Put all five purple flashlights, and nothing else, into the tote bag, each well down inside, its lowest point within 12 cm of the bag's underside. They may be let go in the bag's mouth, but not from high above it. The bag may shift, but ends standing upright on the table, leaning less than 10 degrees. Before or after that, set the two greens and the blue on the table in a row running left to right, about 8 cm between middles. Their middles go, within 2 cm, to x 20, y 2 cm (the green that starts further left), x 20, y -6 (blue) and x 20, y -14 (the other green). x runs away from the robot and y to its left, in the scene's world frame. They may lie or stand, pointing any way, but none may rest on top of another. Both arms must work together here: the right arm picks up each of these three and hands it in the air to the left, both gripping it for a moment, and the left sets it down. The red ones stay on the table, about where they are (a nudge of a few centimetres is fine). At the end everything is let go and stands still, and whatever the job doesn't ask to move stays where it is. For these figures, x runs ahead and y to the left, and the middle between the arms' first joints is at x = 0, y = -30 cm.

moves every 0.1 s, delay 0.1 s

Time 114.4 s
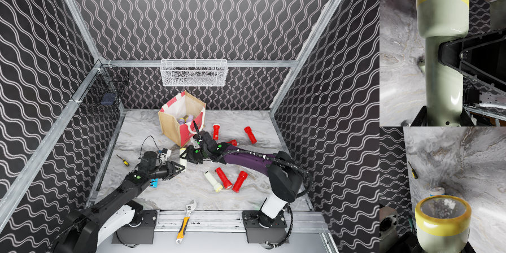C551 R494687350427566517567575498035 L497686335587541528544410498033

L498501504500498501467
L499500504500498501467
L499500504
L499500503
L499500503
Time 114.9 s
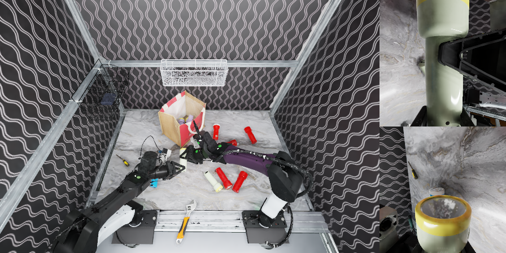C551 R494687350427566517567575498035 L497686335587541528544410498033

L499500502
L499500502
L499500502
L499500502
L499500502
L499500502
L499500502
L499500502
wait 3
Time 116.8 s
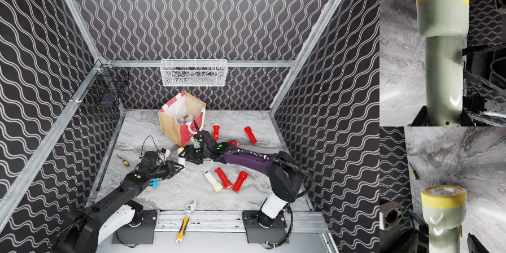C551 R494686351426565517566575498055 L495688337583546532547412502033

R526483493500498498500 L497491494502504497490
R535482490500497495500 L489490492502503498490
R534490489499496494500 L485493492
R532504486499491487500 L478501489500501509490
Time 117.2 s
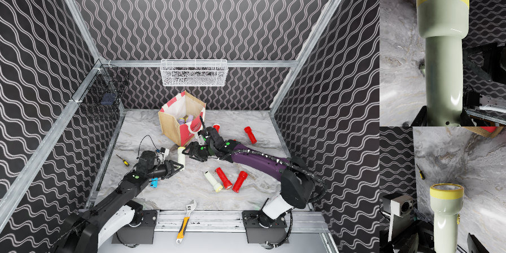C551 R501677350425563520565576500055 L494684336586541532543410498033

R529514484500487482500 L472509487498501518490
R530522483501484478506 L463515486498500525490
R531524483503483476506 L457521484498500529490
R533530483504483475500 L452531482497499531490
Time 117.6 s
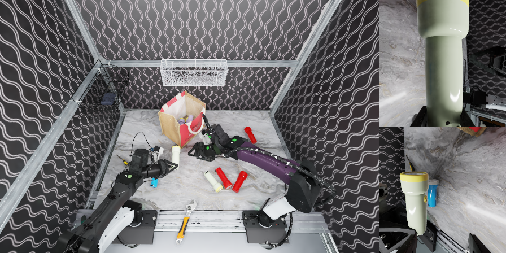C551 R508676347432572514573567509059 L486682336580549535553416495033

R534534484504483474500 L450535480495499532490
R527528489502487480500 L463529481495500525490
R525528489502487480500 L463527482496501525490
R525530490503487479500 L460525482497501526490
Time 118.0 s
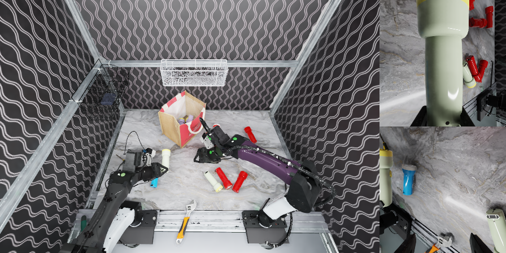C551 R516682343445583509582552523061 L474688333565567537572431498033

R521527492502490482500 L465521486497500522490
R523531491501489480500 L463521485497501523490
R524535488501488478500 L461523485497501525490
R520533487500489480500 L466519486497501521490
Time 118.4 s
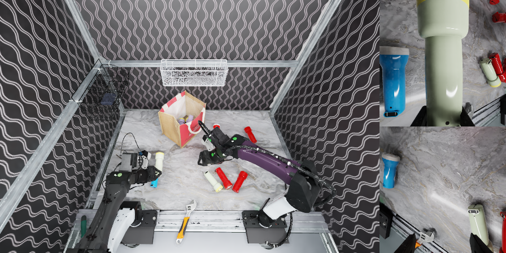C551 R522686342456589509586539532061 L464693331551577538584446498033

R522536486500488478500 L464520485497501523490
R525540485500487476500 L460523484496501525490
R523537486499490479500 L467521485495501521490
R524540485499489477500 L465525483494501523490
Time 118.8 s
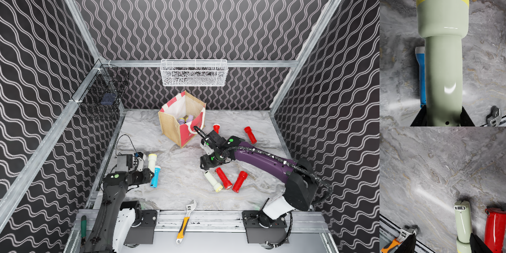C551 R525691340468594510587525543061 L453696331534584542593463498033

R524541486500488475500 L463530481494501525490
R521549489499488475500 L458535480494499528490
R519555490498490477500 L458536480493499529490
R517545493498493482500 L468527485494499523490
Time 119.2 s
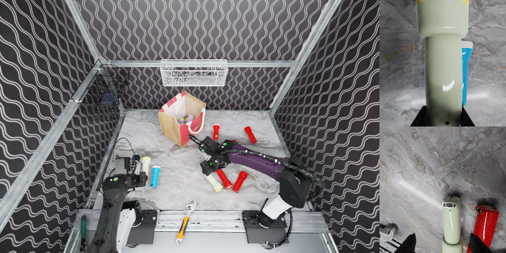C551 R528699338483598510585509551061 L444702329516589542599483499033

R512539495499495488500 L475527489495499516490
R507533498499497492500 L481529490495499511490
R506534497498497494500 L484531490495499507490
R507530495497498494500 L489524491495500506490
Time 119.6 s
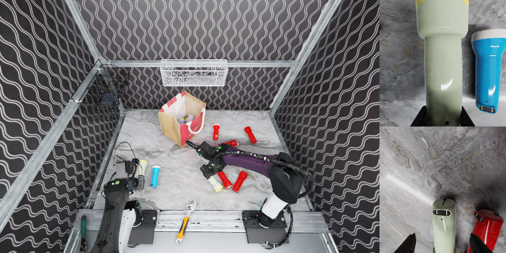C551 R530708338490599510584503554061 L438709327504591542600496499033

R507528495497498494500 L492519493496500505490
R506525497498498494500 L495517493496501504490
R506525497497498494500 L496518491495500503490
R507526495497498493500 L496518489494500503490
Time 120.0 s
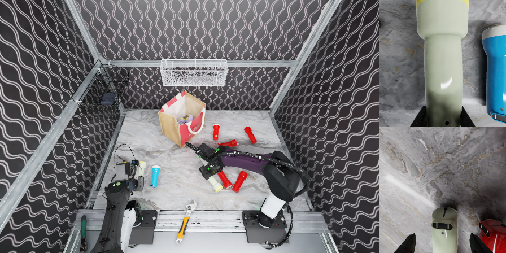C551 R529712339490599510584503555061 L436712328502590543600498499033

R508524494496498493500 L496516489494500503490
R508524494496499493500 L496516489494500502490
R508524494496499493500 L497516489494499502490
R509523494496499493500 L497515489494499502490
